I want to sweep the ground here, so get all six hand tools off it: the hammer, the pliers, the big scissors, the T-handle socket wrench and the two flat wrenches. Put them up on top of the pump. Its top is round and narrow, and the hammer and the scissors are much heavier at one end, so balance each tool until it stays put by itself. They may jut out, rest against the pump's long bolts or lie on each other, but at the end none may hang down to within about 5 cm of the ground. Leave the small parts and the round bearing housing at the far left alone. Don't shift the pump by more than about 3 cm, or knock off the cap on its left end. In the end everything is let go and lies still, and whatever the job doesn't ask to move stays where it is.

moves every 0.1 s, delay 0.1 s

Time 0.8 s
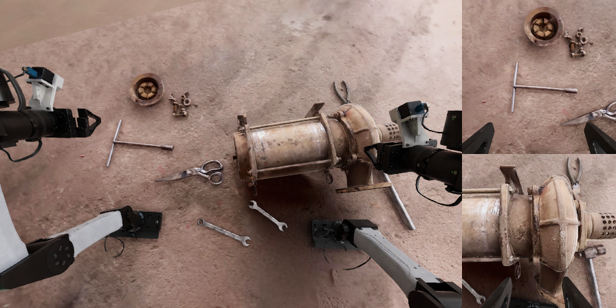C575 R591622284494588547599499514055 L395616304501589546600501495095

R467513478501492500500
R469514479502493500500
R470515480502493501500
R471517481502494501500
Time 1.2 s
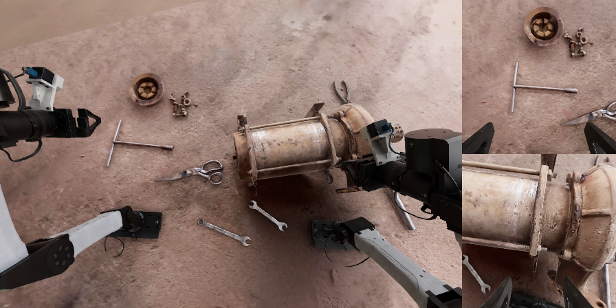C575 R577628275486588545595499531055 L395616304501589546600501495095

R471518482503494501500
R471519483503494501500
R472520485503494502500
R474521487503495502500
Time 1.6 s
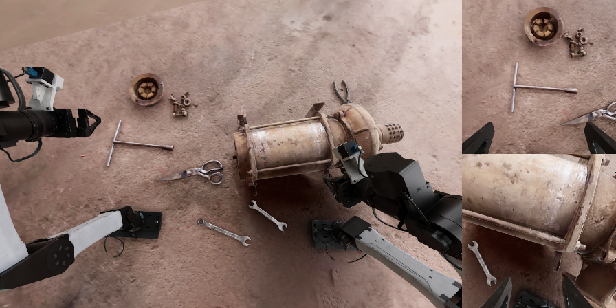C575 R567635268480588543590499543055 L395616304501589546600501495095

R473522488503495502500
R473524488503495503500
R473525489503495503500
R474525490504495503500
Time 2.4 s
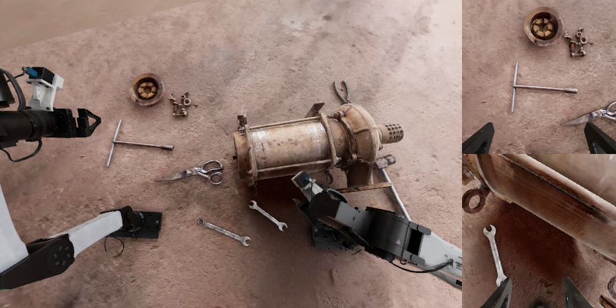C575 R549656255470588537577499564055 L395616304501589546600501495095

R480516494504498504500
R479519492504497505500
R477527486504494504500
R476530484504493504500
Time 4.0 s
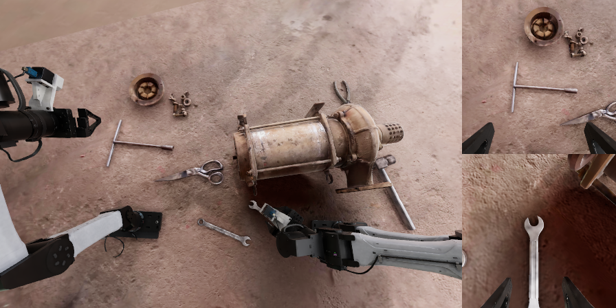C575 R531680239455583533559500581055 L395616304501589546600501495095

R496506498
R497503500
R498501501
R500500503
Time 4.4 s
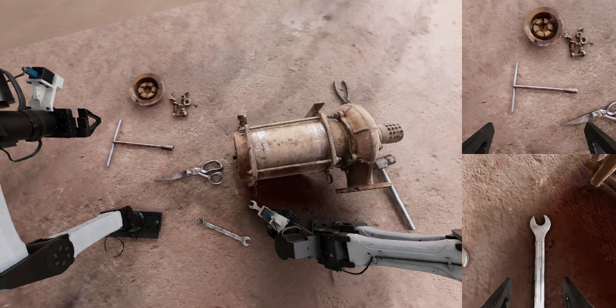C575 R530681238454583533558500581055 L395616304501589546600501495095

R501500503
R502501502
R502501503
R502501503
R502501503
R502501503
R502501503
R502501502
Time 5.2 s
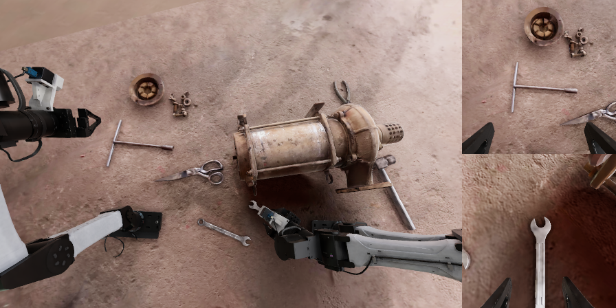C575 R530681238453582533559501581055 L395616304501589546600501495095

R502501501
hold
hold
hold
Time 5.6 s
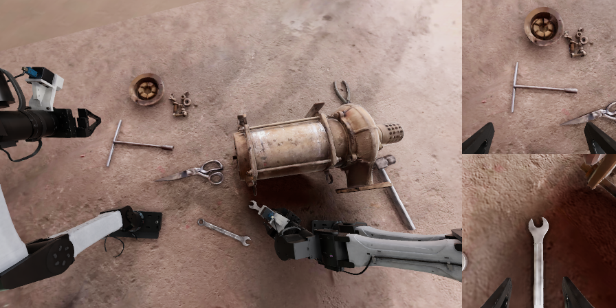C575 R530681238454582535559500580055 L395616304501589546600501495095

R500504501
R500506501
R499506501
R498505501
R497505502
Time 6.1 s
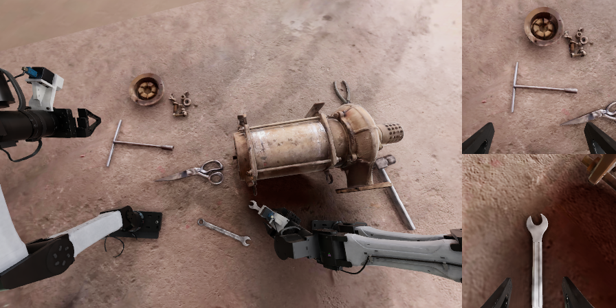C575 R530683238455582535560499580055 L395616304501589546600501495095

R498504502
R498505502
R497505501
R497505501
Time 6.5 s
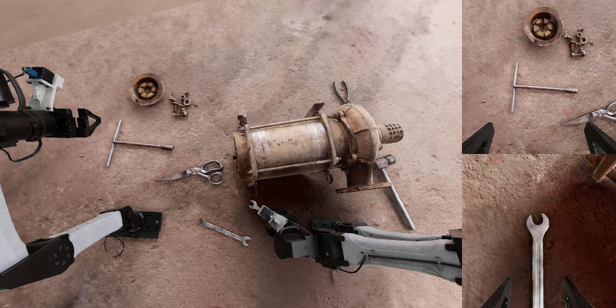C575 R530685238454582535560499580055 L395616304501589546600501495095

R497505502
R496506502
R497504502
R498505502
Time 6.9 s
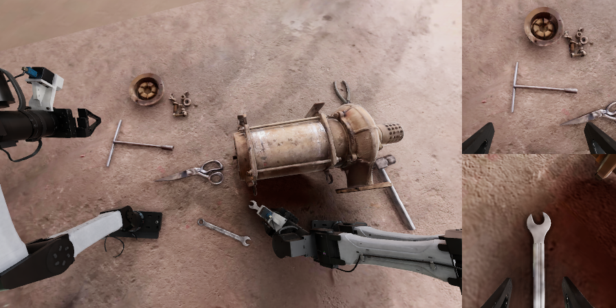C575 R530687238454582535560499580055 L395616304501589546600501495095

R498505502
R498506502
R499507502
R498506502
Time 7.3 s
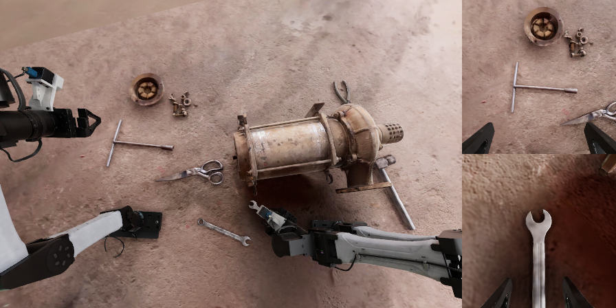C575 R530689238454582535560499580055 L395616304501589546600501495095

R498505501
R499506501
R500506500
R501505500
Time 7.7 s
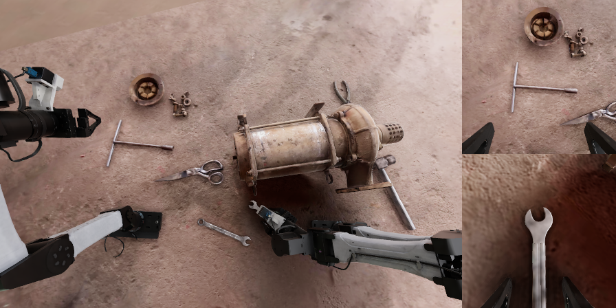C575 R529691238454581535560500580055 L395616304501589546600501495095

R503507499
R506510499
R500500500500500500500
R500500500500500500500
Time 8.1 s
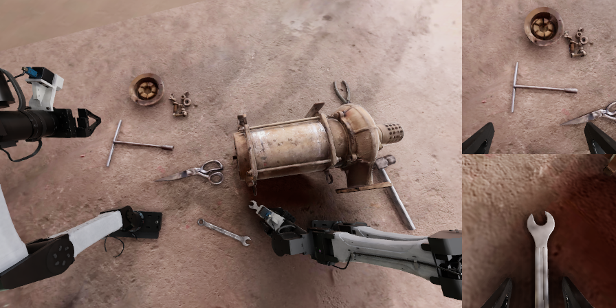C575 R528691238451580535560502580055 L395616304501589546600501495095

hold
hold
R501500500500500499460
R501500500500500499460
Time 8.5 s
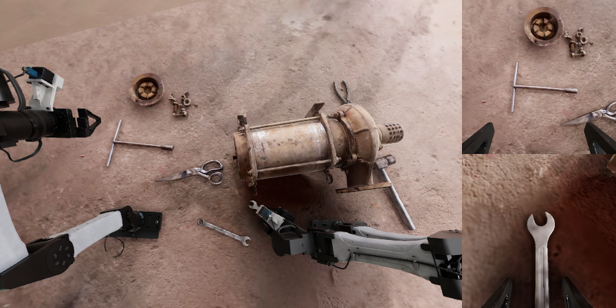C575 R528691239451580535560502580045 L395616304501589546600501495095

R501501500500500499465
R501501500500500499470
R501501500500500499470
R501501500500500499470
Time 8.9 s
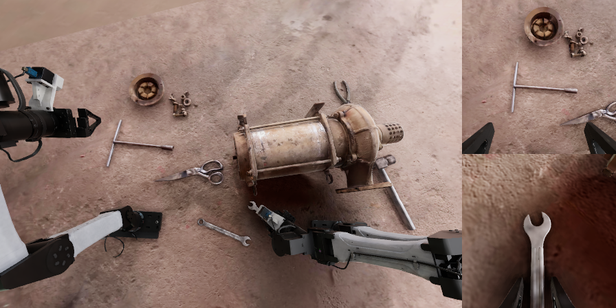C575 R528691239451580535560502580031 L395616304501589546600501495095

R501494500
R500488500
R500476500
R497464500
R486454496499498502490
R480453492498496501490
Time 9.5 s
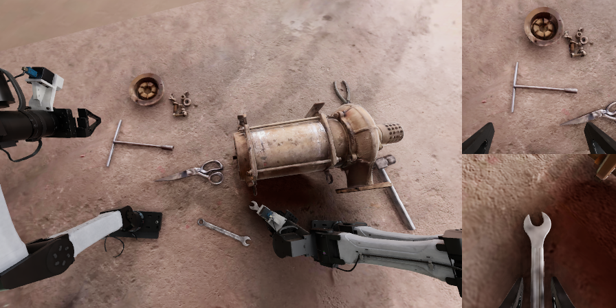C575 R528683238451580535560501580031 L395616304501589546600501495095

R477448491498497500490
R477442491498498500490
R480437496498502500490
R484436501498505500490
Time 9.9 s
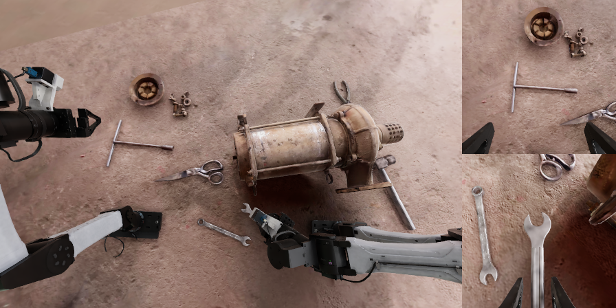C575 R520667237449579534559503581031 L395616304501589546600501495095

R492439511499508499490
R497440519499510499490
R503444531500513499490
R507446541501515500490
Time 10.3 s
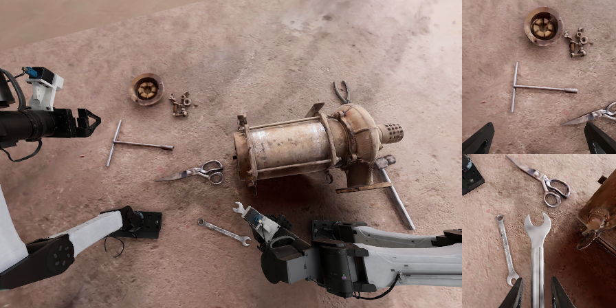C575 R513647238449578536563507577031 L395616304501589546600501495095

R512453550501516499490
R514458554501516499490
R515469552500515498490
R514478546499513497490
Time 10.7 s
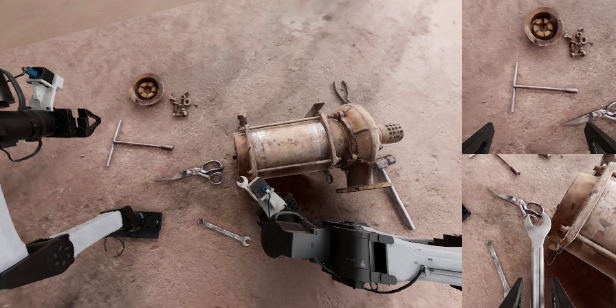C575 R515632255456577546578507563031 L395616304501589546600501495095

R513485541498511497490
R511490540496510497490
R511492540496511498490
R510494540495511498490
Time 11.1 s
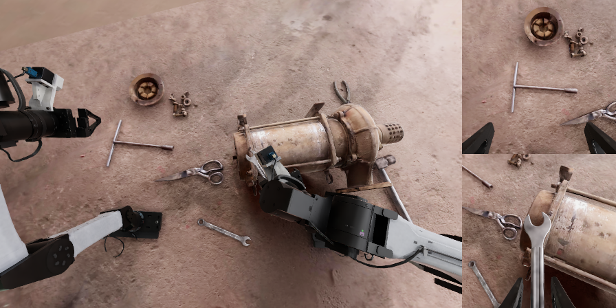C575 R520629270468580551587505549031 L395616304501589546600501495095

R510496539495511498490
R510497540495511498490
R511498540495511498490
R512499540496511499490
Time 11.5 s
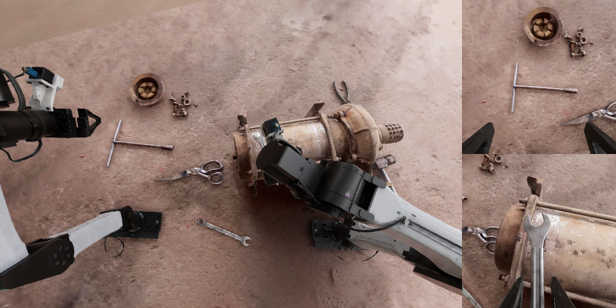C575 R524630286481584551595502532031 L395616304501589546600501495095

R512500540496511499490
R511500536496510500490
R507498526497507501490
R507501520497505501490
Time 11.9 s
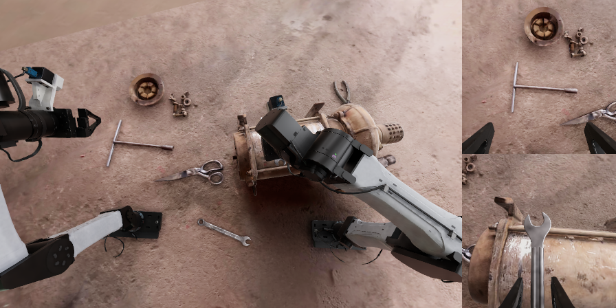C575 R527632297489586549598500521031 L395616304501589546600501495095

R506502516497505501490
R505503516497505501490
R504503515498505501490
R504501512498504501490
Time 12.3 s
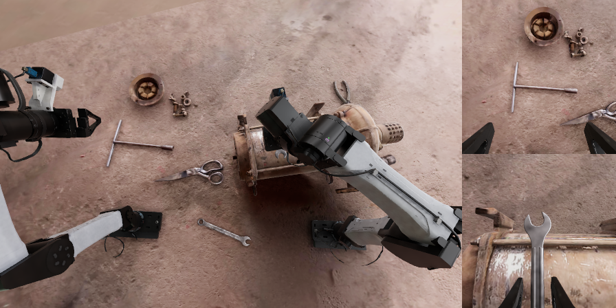C575 R530635302494588547599498515031 L395616304501589546600501495095

R503498511499504502490
R503497511499504502490
R503498510499504502490
R503499510499504502490
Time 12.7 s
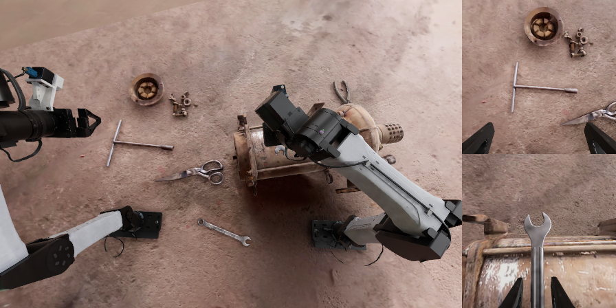C575 R531637305497589546599497511031 L395616304501589546600501495095

R503499509499503502490
R502497507499502502490
R501494505500501503490
R500493504500501503490
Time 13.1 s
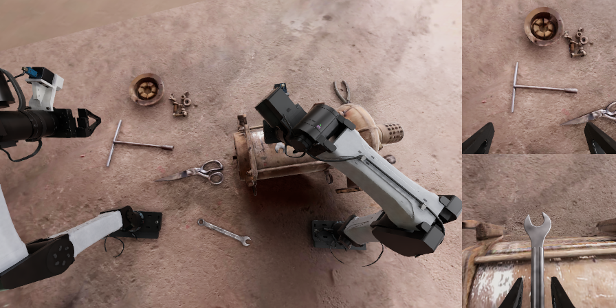C575 R532638307499589545600497509031 L395616304501589546600501495095

R499493503500501503490
R499493503500501503490
R500494503
R500495503
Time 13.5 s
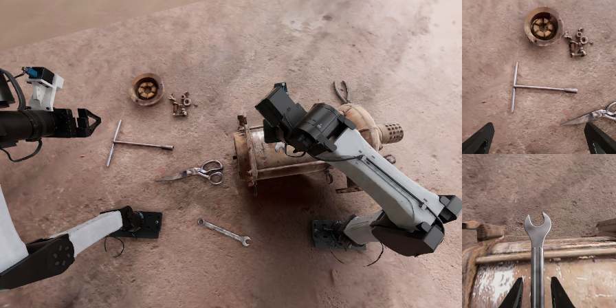C575 R531638307499589545600497509031 L395616304501589546600501495095

R500495503
R500495503
R500495503
R500495503
R500495503
R500495503
R499497502
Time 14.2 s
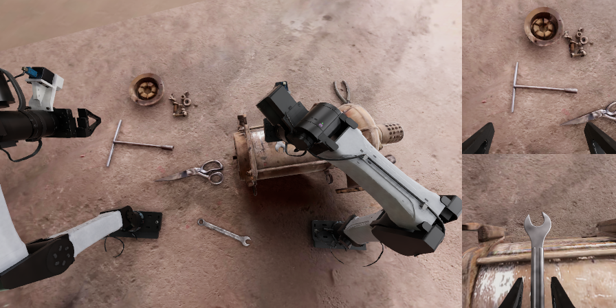C575 R532637307498589545600498508031 L395616304501589546600501495095

hold
hold
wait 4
R501502501498500500490
R502505502496500499490
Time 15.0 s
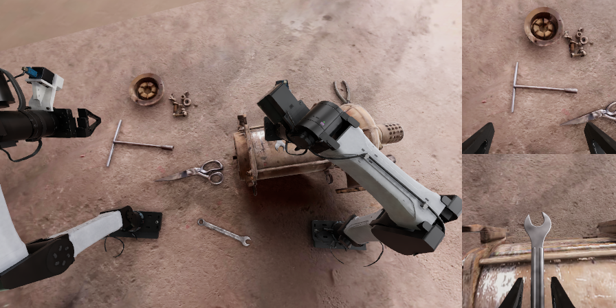C575 R531637308497590544600499508031 L395616304501589546600501495095

R502505503496500499490
R502507502495499499490
R502507501495499499490
R502506500495499499490
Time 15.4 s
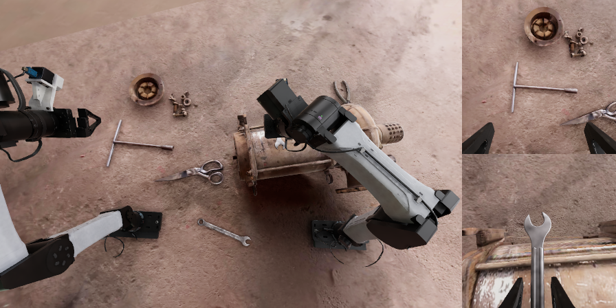C575 R532639309498591541600500506031 L395616304501589546600501495095

R502507499496498499490
R502508498497498499490
R501509497
R502512497
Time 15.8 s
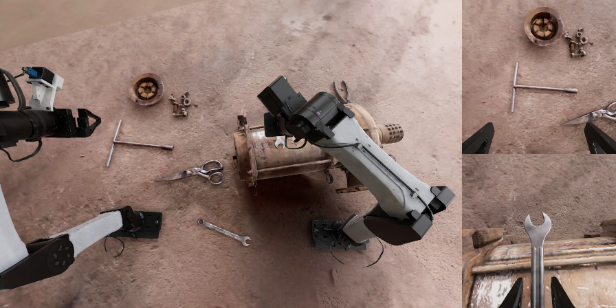C575 R532640310498592538600500506031 L395616304501589546600501495095

R502514496498498498490
R501512497
R501510498
R501511497
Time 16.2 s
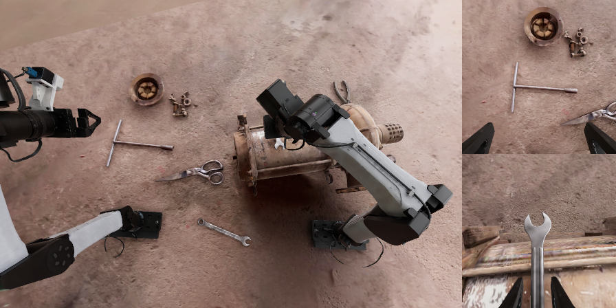C575 R532643309498593537600499506031 L395616304501589546600501495095

R500500500500500500490
R500500500500500500490
hold
hold
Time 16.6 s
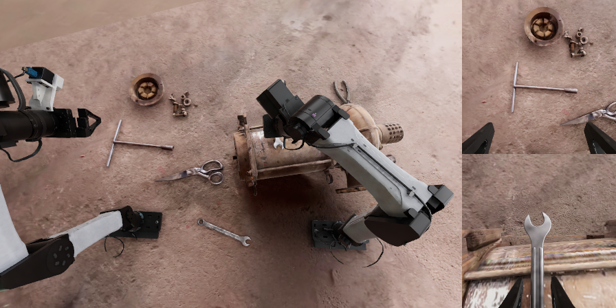C575 R532643310498592538600500506031 L395616304501589546600501495095

hold
R501501499500500500514
R501501499500500500513
R500501499500500500512
hold
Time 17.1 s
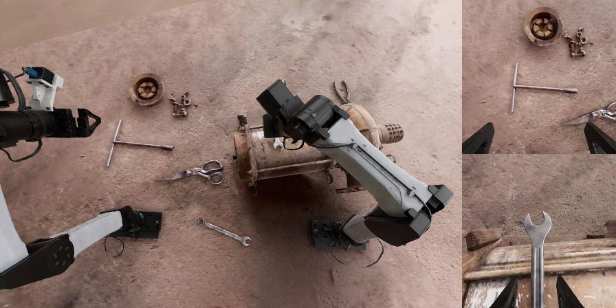C575 R532643310498592538600500506043 L395616304501589546600501495095

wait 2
R501498499
R501494499
R501489499
R501484499
R499484499500496499500
R498488497500493499500
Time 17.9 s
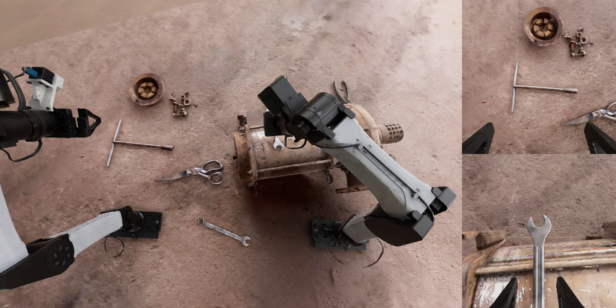C575 R531637311495591541600502506043 L395616304501589546600501495095

R491491495500488498500
R485490492500484499500
R473487490502479500513
R464488487502476501513
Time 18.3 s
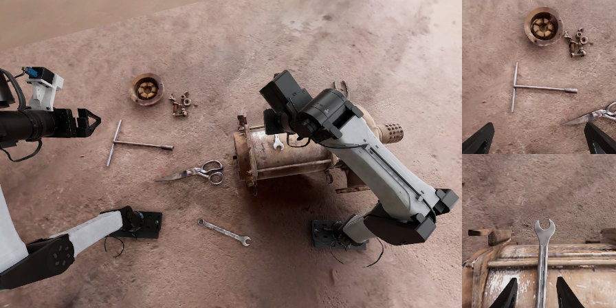C575 R529634310492591541599502514046 L395616304501589546600501495095

R456493484502473501507
R453496483502472501500
R452499484502472501500
R451500485502472501500
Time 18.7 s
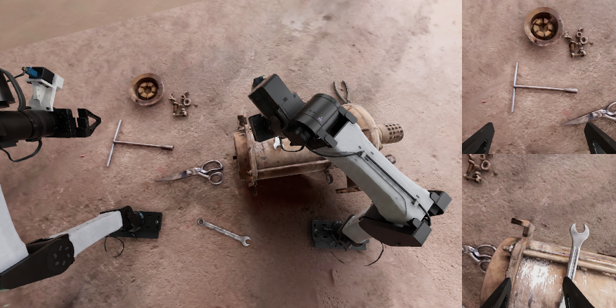C575 R516631305479589539591504540056 L395616304501589546600501495095

R449503485503471501500
R450506484503471501500
R463506488502479501500
R464508489502480501500
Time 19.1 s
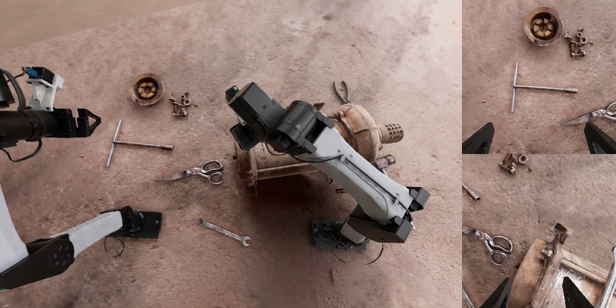C575 R505632302470589535580503560056 L395616304501589546600501495095

R461510488503479501500
R465508489503481501500
R462513487502480500500
R460516487502479500500
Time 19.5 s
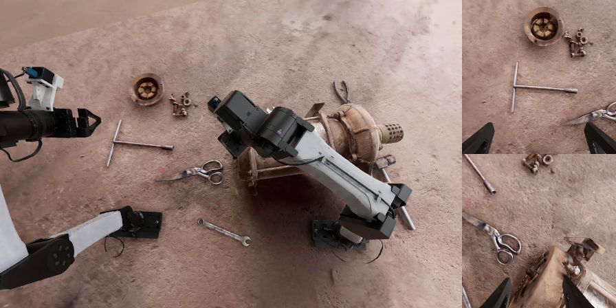C575 R496636299466589531569502572056 L395616304501589546600501495095

R463515489502481501500
R462521486501480500500
R462523484501480500500
R462523485501480501500
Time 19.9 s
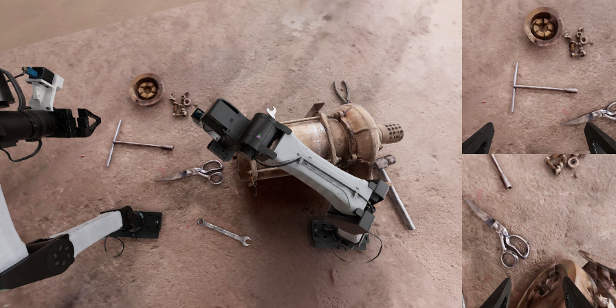C575 R486642296463589525556500583056 L395616304501589546600501495095

R463527484501480500500
R464530484501480500500
R466529484501481500500
R468532483500482500500
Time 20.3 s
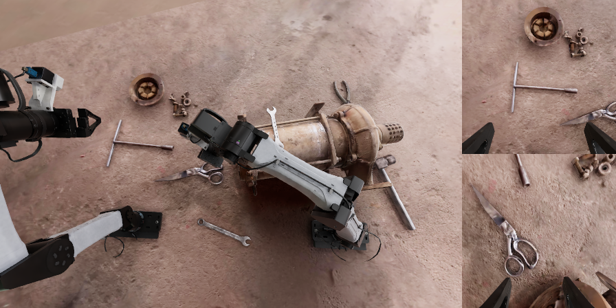C575 R477652293461590518542499591056 L395616304501589546600501495095

R468533483500482500500
R470532483500483500500
R471534483500483500500
R473536482499483500500
